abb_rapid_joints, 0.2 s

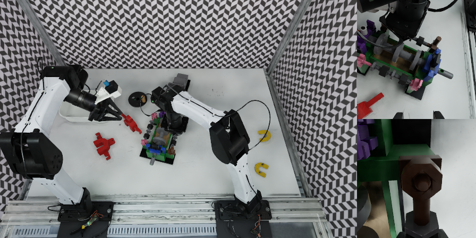R joints 42 123 105 -76 2 57, 302 -42 76, -3 -7 -100, -26 -96 8, 22. L joints -1 99 96 -93 51 79, 288 168 241, -10 -78 -61, -96 -9 26, 24. Camera -119 -39 880, 52 -1 -85, -1 -100 1
T_ROB_R: MoveAbsJ [41.8,122.6,105.1,-75.5,2.3,56.8], vmax, fine, tool0;
T_ROB_R: g_MoveTo 22.2;
T_ROB_L: MoveAbsJ [-1.3,99.3,95.9,-93.0,51.2,79.0], vmax, fine, tool0;
T_ROB_L: g_MoveTo 24.3;

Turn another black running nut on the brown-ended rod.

T_ROB_R: MoveAbsJ [41.8,122.8,105.5,-75.9,2.3,56.8], vmax, fine, tool0;
T_ROB_R: g_MoveTo 0.0;
T_ROB_L: MoveAbsJ [-1.3,99.4,95.9,-95.8,51.3,78.9], vmax, fine, tool0;
T_ROB_L: g_MoveTo 25.1;
